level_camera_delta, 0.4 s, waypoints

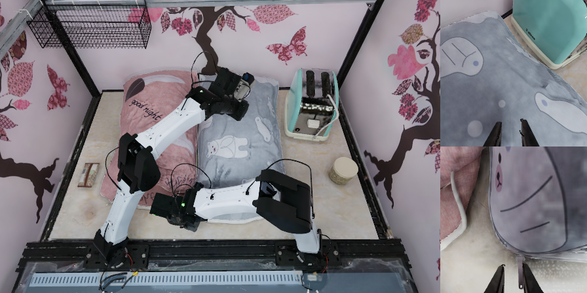R -140 842 289, -23 94 25, 89 31 -32, 19. L 69 666 627, 49 69 54, 74 1 -68, 20. Camera 869, -1 82 57, 100 2 0

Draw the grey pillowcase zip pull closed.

R538472493496497489501 L495511494496500504501
